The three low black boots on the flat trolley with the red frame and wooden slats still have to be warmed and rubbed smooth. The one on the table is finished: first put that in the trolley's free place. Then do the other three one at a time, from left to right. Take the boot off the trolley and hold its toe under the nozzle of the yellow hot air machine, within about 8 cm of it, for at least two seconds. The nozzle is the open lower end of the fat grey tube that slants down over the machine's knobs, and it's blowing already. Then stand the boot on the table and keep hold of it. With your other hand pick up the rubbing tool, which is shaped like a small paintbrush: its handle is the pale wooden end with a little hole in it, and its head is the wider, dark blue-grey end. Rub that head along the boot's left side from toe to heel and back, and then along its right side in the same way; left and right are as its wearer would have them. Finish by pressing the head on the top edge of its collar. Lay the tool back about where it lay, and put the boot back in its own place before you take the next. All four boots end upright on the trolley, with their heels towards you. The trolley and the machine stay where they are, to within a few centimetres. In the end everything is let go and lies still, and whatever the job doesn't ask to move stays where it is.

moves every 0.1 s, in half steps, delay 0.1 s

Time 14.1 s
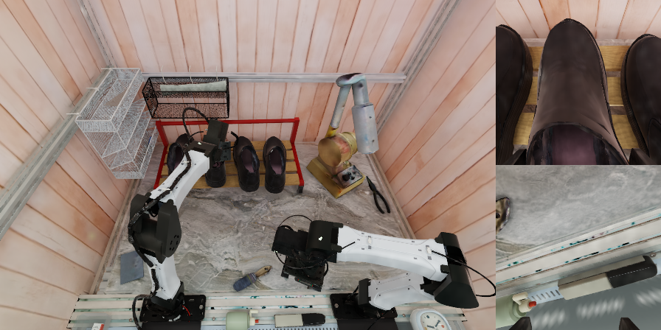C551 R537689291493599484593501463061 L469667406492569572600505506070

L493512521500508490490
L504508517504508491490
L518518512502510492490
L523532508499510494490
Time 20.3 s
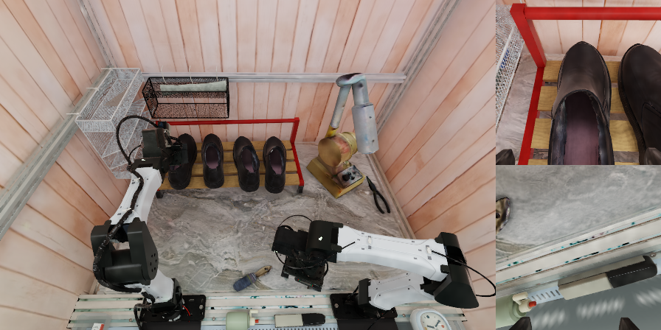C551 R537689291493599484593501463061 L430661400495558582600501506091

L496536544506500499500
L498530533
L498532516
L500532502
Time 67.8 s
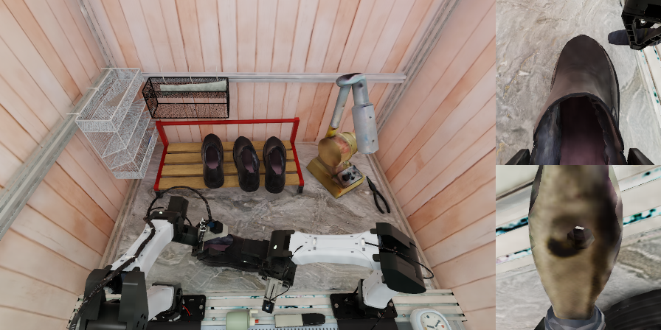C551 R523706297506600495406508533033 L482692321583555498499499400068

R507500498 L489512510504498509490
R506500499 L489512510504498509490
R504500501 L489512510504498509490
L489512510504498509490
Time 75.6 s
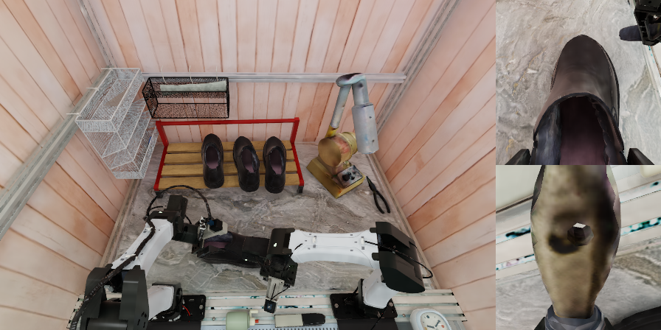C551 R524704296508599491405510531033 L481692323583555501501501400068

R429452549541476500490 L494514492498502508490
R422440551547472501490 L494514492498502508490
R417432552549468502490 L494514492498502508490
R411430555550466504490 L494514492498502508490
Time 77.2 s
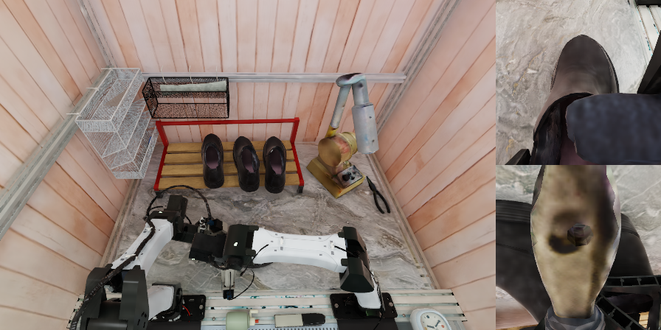C551 R484685313486591538401488493033 L481692323583555501501501400068

R509544496495498486490 L494514492498502508490
R511544497495498486490 L494514492498502508490
R512544495495498488490 L494514492498502508490
R513540497495498488490 L494514492498502508490
R514538495495498488490 L494514492498502508490
R513538497495498486490 L494514492498502508490
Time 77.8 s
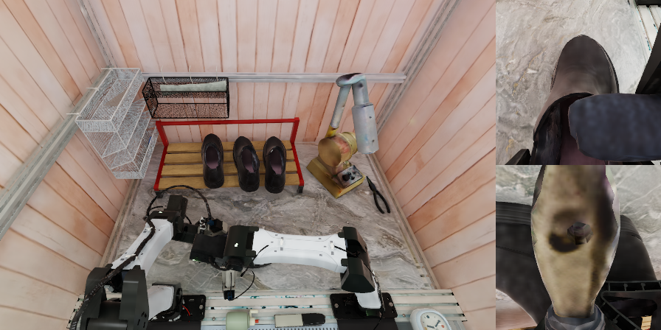C551 R484685313486591538401488493033 L481692323583555501501501400068

R514538495495498486490 L494514492498502508490
R515538497495498486490 L494514492498502508490
R515538497495498486490 L494514492498502508490
R515538497495498486490 L494514492498502508490
R515538497495498486490 L494514492498502508490
R515538497495498486490 L494514492498502508490
R515538497495498486490 L494514492498502508490
R517516496498502489490 L494514492498502508490
R520494493499504494490 L494514492498502508490
R526478469495520503490 L494514492498502508490
R533462446493534511490 L494514492498502508490
R531464440486556523490 L494514492498502508490
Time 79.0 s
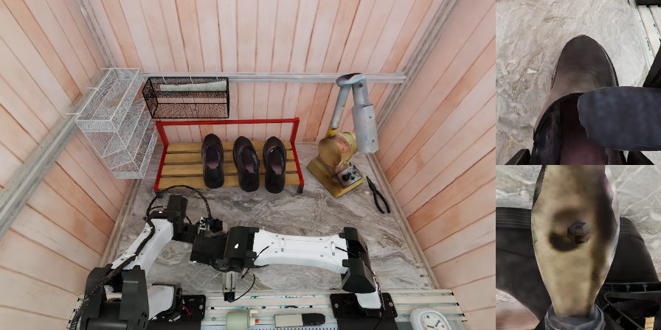C551 R486685311488592537401489497033 L481692323583555501501501400068

R523466448485576537490 L494514492498502508490
R519482463482590541490 L494514492498502508490
R517496473480596538490 L494512492498502508490
R512506476479598536490 L501490496500502498490
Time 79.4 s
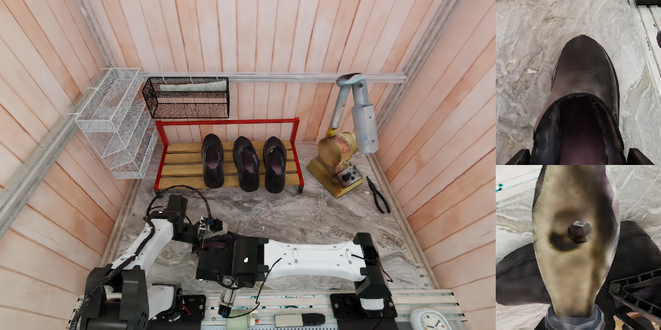C551 R491681301489594533407478530033 L481692323583555501501501400068

R510508476479600536490 L508468502502502490490
R508510477479600536490 L510448509503502486490
R507510479479600536490 L513428513504502484490
R504510483477602536490 L513418530506502485490
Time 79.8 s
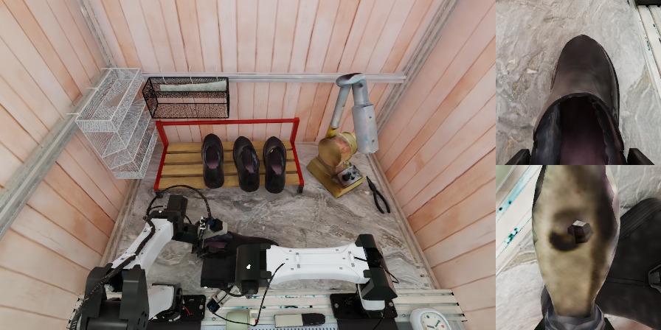C551 R495685297493596528435474571033 L481691323583555501501500400068

R499510485477602536490 L512412544508502483490
R497512485477602534490 L510420560506502485490
R497512487477602534490 L509430566503500486490
R498512489476602531490 L509438572503500488490
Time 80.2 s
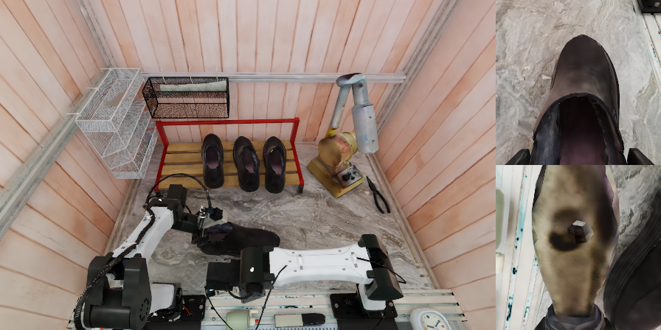C551 R499688293495598521478478595033 L481686331583555501501500400068

R498512491476602531490 L507442574504500491490
R498512493476602529490 L506448567506500491490
R497512497477602527490 L504454561506500493490
R493514502477602525490 L502460544505502495490
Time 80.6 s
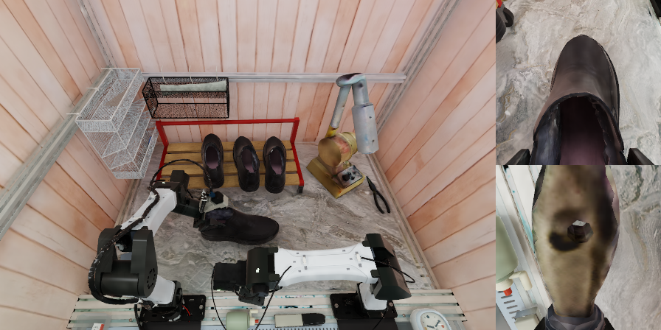C551 R503692290496599512526489596033 L481684343583556501501499400068

R489514503475602525490 L500464535505502497490
R486516509476602523490 L499466520
R483516510476602523490 L500468508504500499490
R478516515474602521490 L499468504
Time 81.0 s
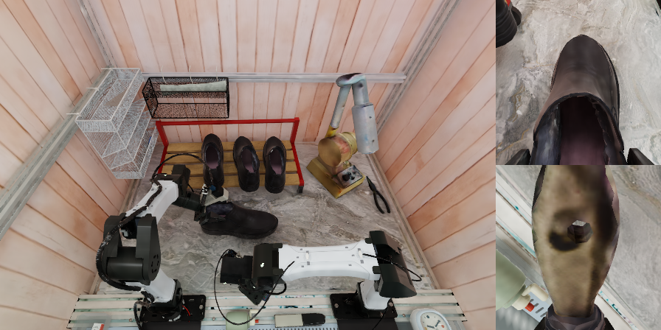C551 R506696290495600503569501572033 L481685347583556500501498400068

R475516517475602519490 L501466504
R468516521475600517490 L501464504507500498490
R468518523474600514490 L503464505507500498490
R465520525475600510490 L503464505505500497490
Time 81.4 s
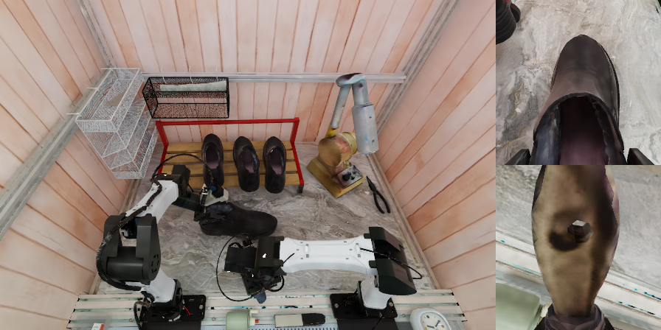C551 R507700292492600494595509530033 L481685347582557499501498400068

R465524525473600508490 L503462505505500495490
R464526522474600504490 L503464505505500495490
R464534520473598500490 L504472501505500495490
R465536518474590496490 L503480497
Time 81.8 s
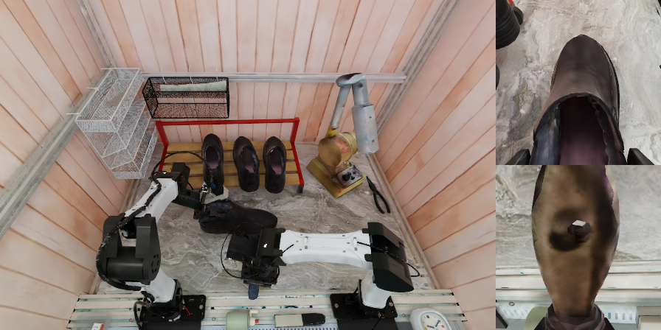C551 R505701294486598487597511480033 L481683348582557500501499400068

R467534517475584494490 L503484497
R462534520482568498490 L502488499
R454532522487556503490 L504492501
R458544521494536507490 L504494501
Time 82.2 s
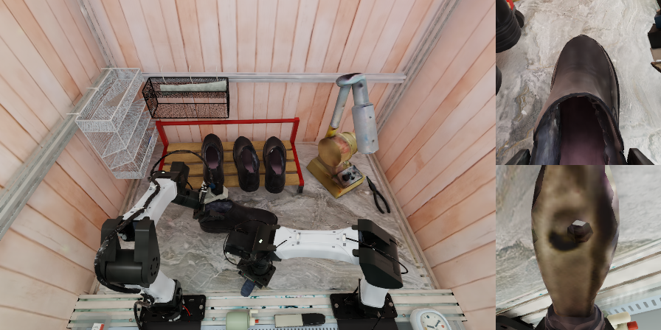C551 R503705296485597481583502444033 L481681348582557501501500400068

R466554521501520506490 L504494501
R480560516501510504490 L504496501
R488562514 L502496500
R493552513502502500490
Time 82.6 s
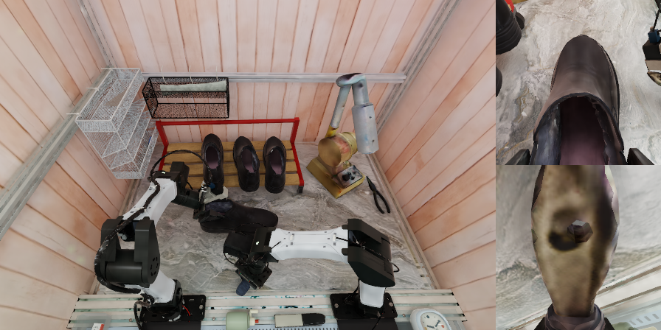C551 R500712296483597480577501436033 L481681348583556501501500400068

R493542513502502500490
R488528514
R490522514
R490520514
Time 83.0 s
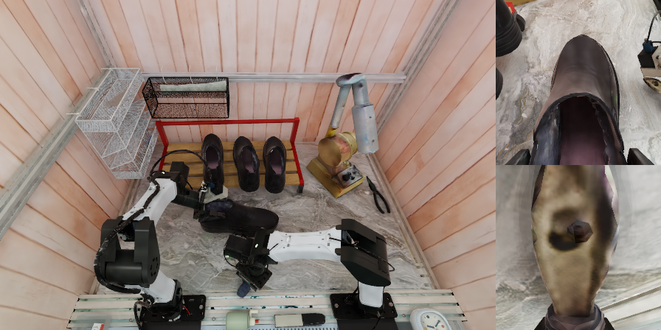C551 R501715296483597480576500435033 L481680348583555501501500400068

R492520515
R493520513
R493520513
R493516511
R494508509
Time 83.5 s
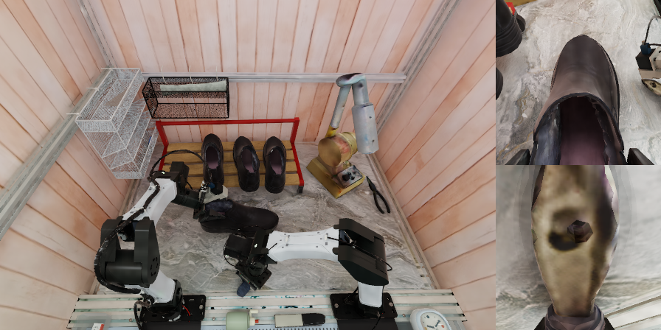C551 R501717297483597480576500435033 L481680348583555501501500400068

R495502505
hold
hold
hold
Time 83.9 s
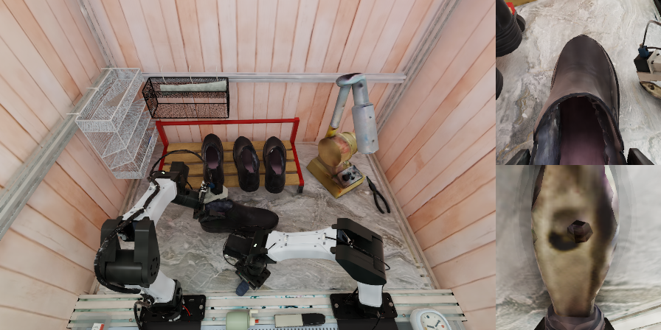C551 R500718297482596480576501435033 L481680348583555501501500400068

hold
R502500500502500499528
R502500500502500499528
R502500500502500499525
R500498502
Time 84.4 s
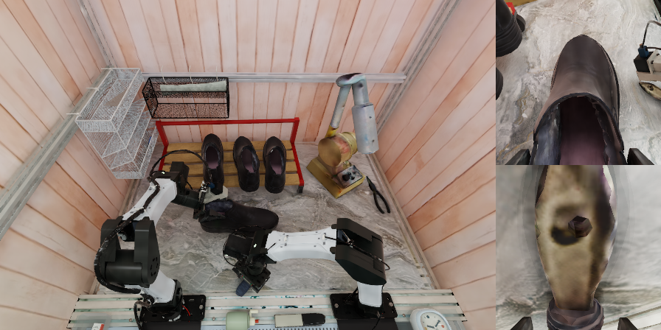C551 R500718297482597481576501435060 L481680348583555501501500400068

hold
hold
R516474494498500493500
R533452490496500485500
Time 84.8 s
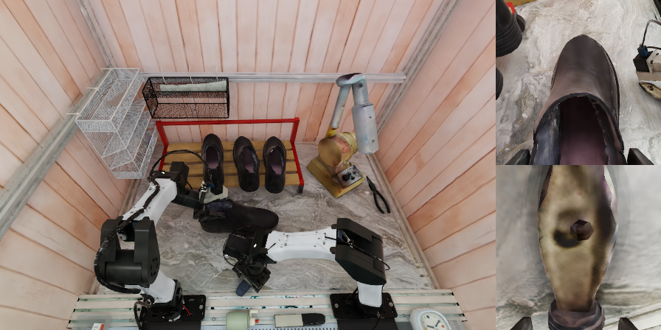C551 R500718298483597481576501434060 L481680348583555501501500400068

R537420490497494487500 L485494494497490503490
R534394494501490496500 L468488488493480504490
R553392492503482503500 L444478476490462506490
R575404489507474504500 L428476466486452507490
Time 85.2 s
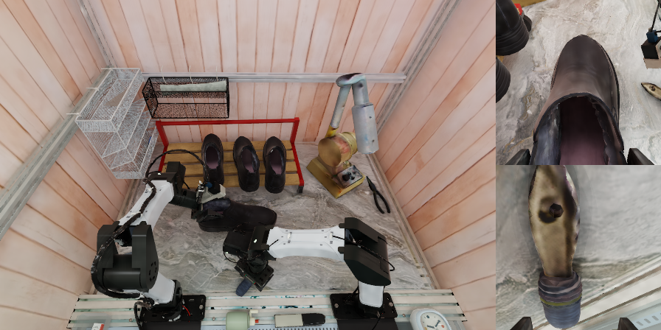C551 R503709297488597480577496436060 L478678347583555506507502400068

R603428482506468499500 L419476460486444507490
R623450478506466491500 L419480460484440508490
R629460478505466489500 L422486465483438510490
R626458479504466491500 L424492467483436512490
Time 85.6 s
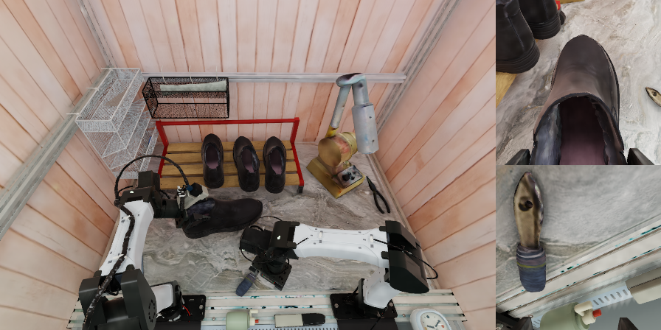C551 R516698294489598482585500447060 L466669341579554530535501406068

R611462482504470493500 L425494470483434512490
R598464485503474495500 L424498473483432512490
R573474489504480499500 L423496479483432512490
R553482492504486501500 L421496485484430515490
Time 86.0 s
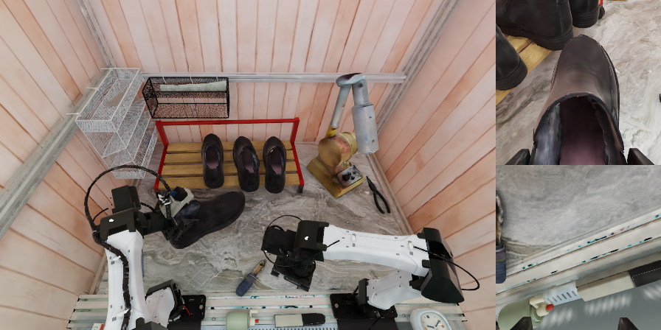C551 R531691292492598483591500458060 L457663334564556553563502422068

R534490494502490500500 L415490496486428515490
R521496497500494498500 L408482505492426517490
R515500497 L395464526500422518490
R513500497 L383444542509418521490
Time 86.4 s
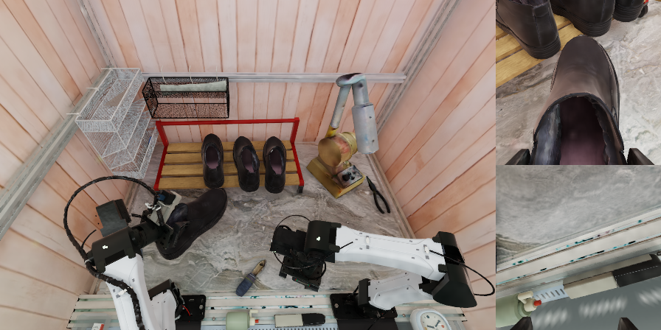C551 R535689291492598484592502462060 L449660330544559567584500445068

R513500497 L370418578520414519490
R513500497 L355396607534410521490
R511500498 L363396640539416518490
R508498500 L379400660542426514490
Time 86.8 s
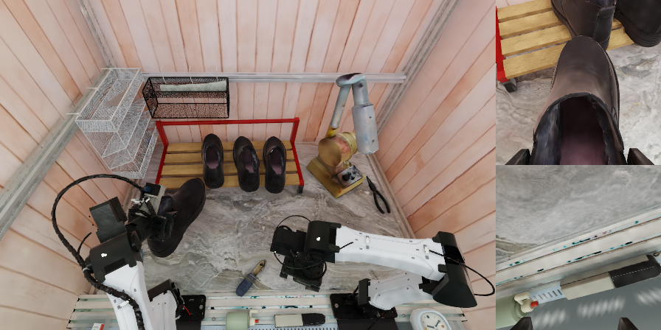C551 R536690291493598484593501463060 L439655335520560577597500474068

R504498501 L403414664536436511490
L419418657536440511490
L435420641536448511490
L447414625540454512490
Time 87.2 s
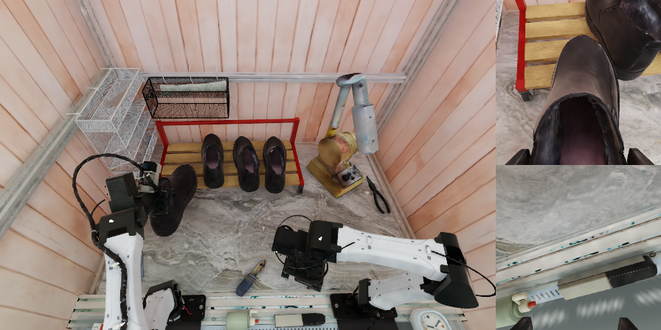C551 R537689291493598484593501463060 L434658353510564577599495491068

L453416608540460514490
L461422595536468515490
L457418578537470517490
L452414564537472517490
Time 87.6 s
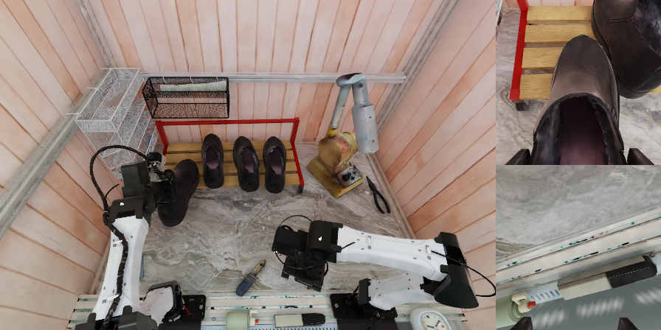C551 R537689291493598484593501463060 L436660362508565576600492497068

L449410558540472520490
L449408558540474520490
L450410556540474522490
L450410556540474522490
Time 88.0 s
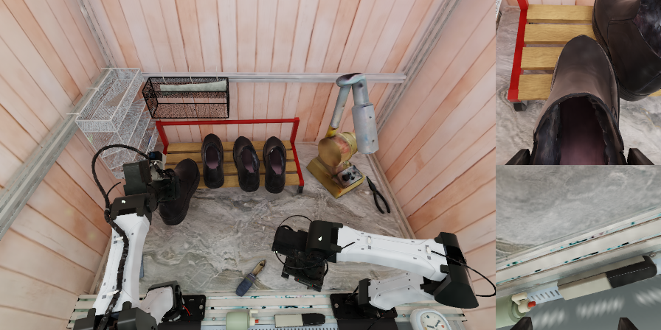C551 R537689291493598484593501463060 L436660363507565576600492498068

L450414552538476522490
L456426547535478519490
L460444538527482515490
L468458529521486513490
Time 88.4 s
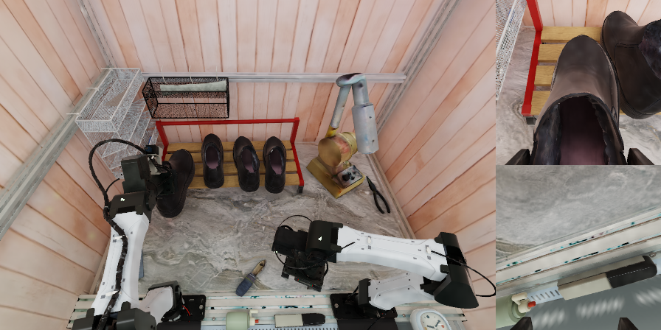C551 R537689291493598484593501463060 L433654366500559581600496503068

L474466523518488511490
L481468518517492508490
L488472514513494505490
L494478509510498502490
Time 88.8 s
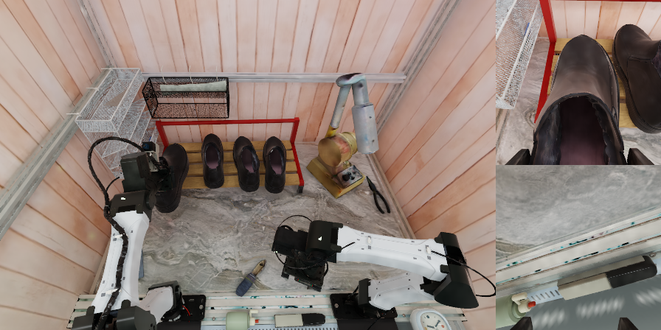C551 R537689291493598484593501463060 L430652369494555583600500508068

L499486506506500501490
L501492502
L502496500
hold
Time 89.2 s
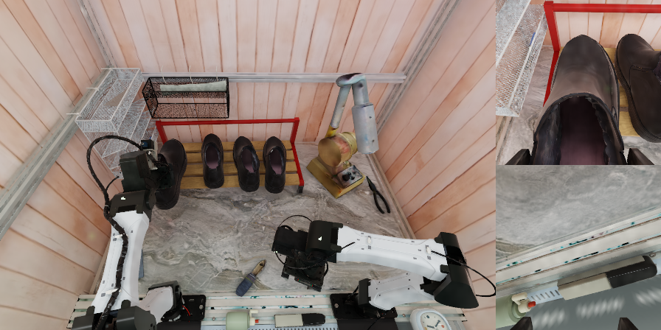C551 R537689291493598484593501463060 L429650370492552585600501508068

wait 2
L498502524502500500490
L494504550504498501490
L492516574
L492528586500496500490
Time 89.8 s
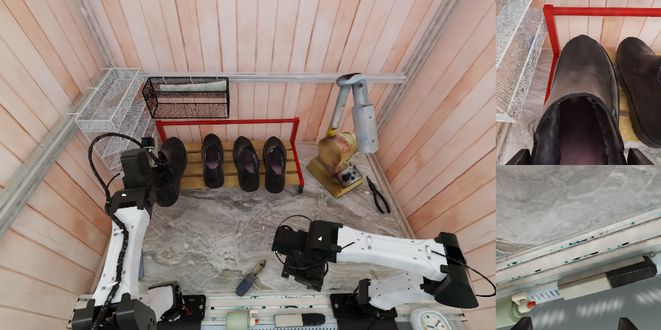C551 R537689291493598484593501463060 L429650374493551585600501508068

L494522567
L495520565
L494518568503496503490
L494512560506496501490
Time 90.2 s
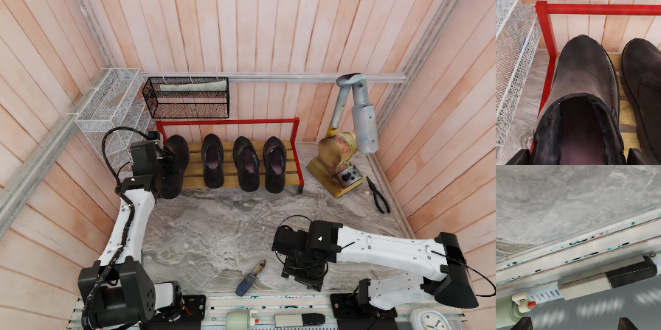C551 R537689291493598484593501463060 L428656385492554584600501509068

L492516568505496505490
L491518570506496508490
L491510562506496508490
L499522557503498505490
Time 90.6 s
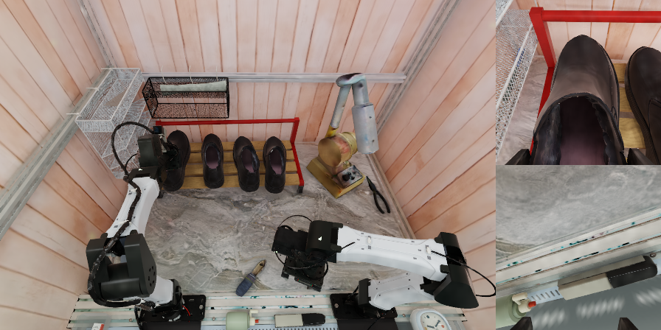C551 R537689291493598484593501463060 L428660396491553584600502510068

L504534552500500502490
L510540544496502499490
L510548533493502494490
L508542518493502494490
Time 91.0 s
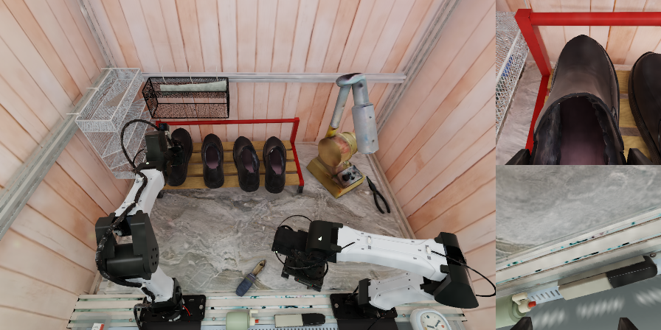C551 R537689291493598484593501463060 L428666405491554584600503509068

L504532515
L503532511497500497490
L502538509494500499490
L504546501490500498490
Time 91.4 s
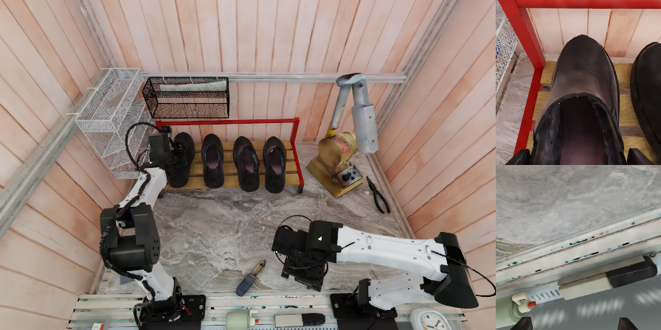C551 R537689291493598484593501463060 L429671407492556582600502509068

L504552493486500499490
L505546489486500499490
L504546484484500498490
L504546484484500498525
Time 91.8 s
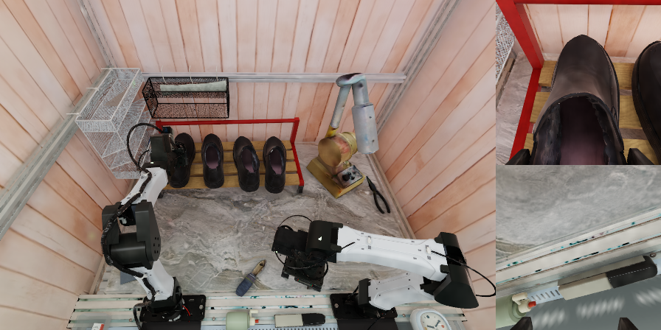C551 R537689291493598484593501463060 L429673408492556582600501509068

L504546484484500498525
L504546484484500498523
L505570472474500498500
L506584465468500496500
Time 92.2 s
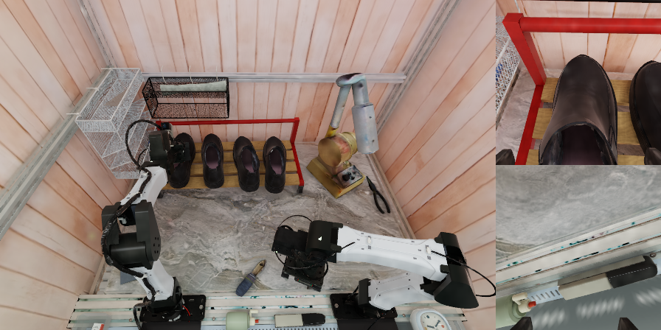C551 R537689291493598484593501463060 L429668411492550586600501509091

L505584464468500496500
L504566460468500496500
L504542458470500497500
L503500451480500497500
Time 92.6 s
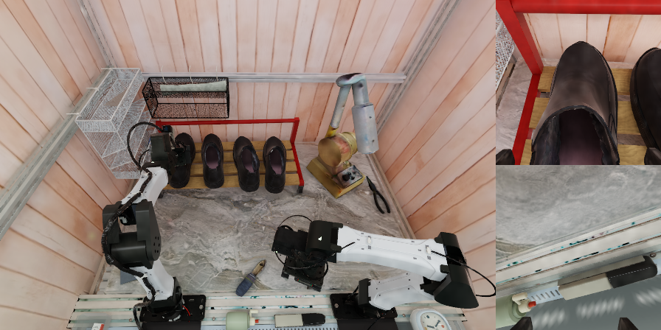C551 R537689291493598484593501463060 L429673408492556583600501509091

L505462446488500499500
L505432427494500499500
L506410415500500500500
L514416423502496500500
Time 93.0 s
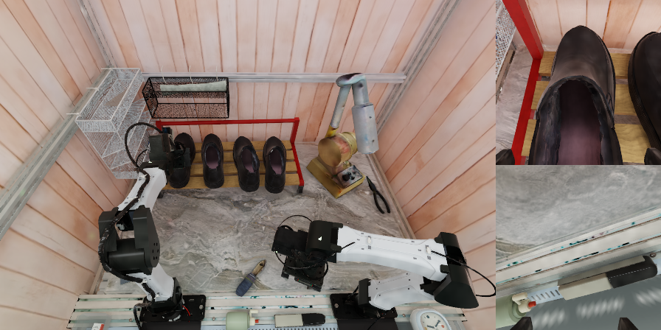C551 R537689291493598484593501463060 L430669402493559580600501509091

L522442433498490500500
L548484454490488500500
L566510466484488500500
L560512473484488500500
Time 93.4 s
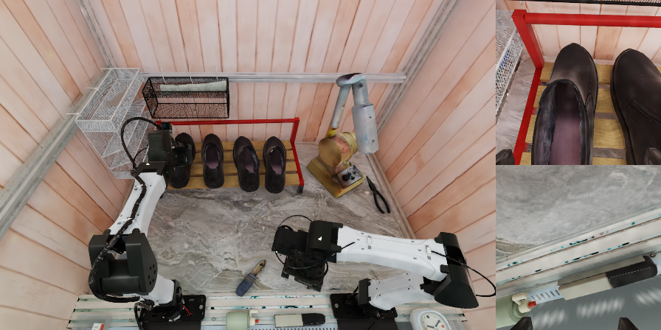C551 R537689291493598484593501463060 L437658396492556583600500509091

L557502477487488501500
L554494482491486502500
L561494486491488502500
L540500487491490502500
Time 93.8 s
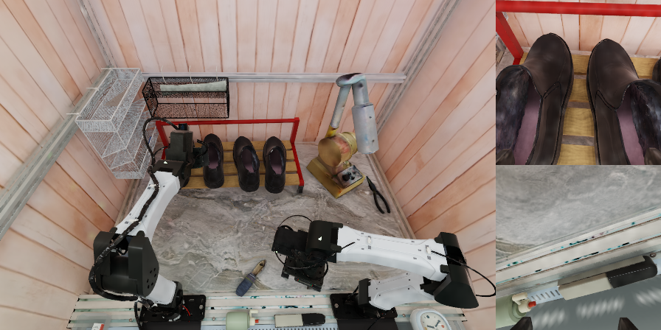C551 R537689291493598484593501463060 L451658394492558581600500510091

L536502488491488502500
L543502486493488504500
L559498487493490504500
L545498486493492504500
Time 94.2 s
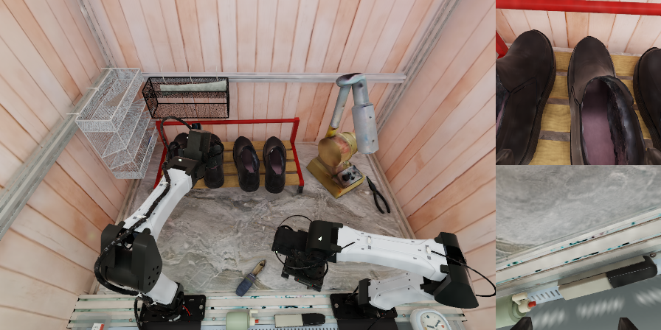C551 R537689291493598484593501463060 L462658394492559580599500510091

L538498487493490504500
L541500485495490505500
L555498484495490505500
L543502486494492507500
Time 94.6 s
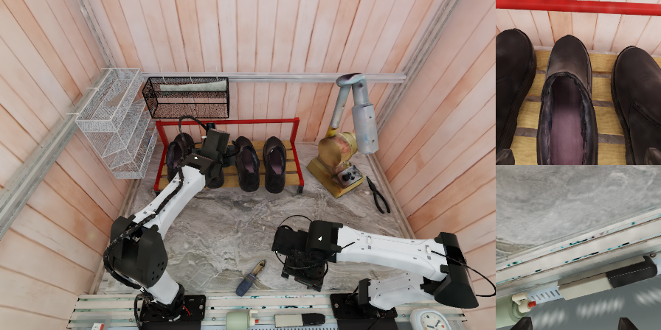C551 R537689291493598484593501463060 L473658393492559580599499510091

L538500487494490507500
L541500485496490507500
L553500486496490507500
L539502485496494507500
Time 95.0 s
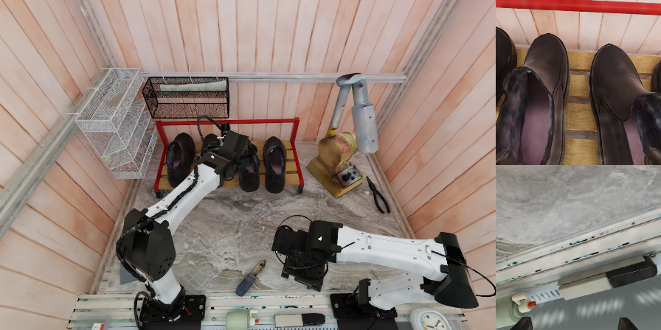C551 R537689291493598484593501463060 L485657393493559581600499510091

L536502486496492507500
L534500486496492507500
L542496489498492508500
L526502486498496508500
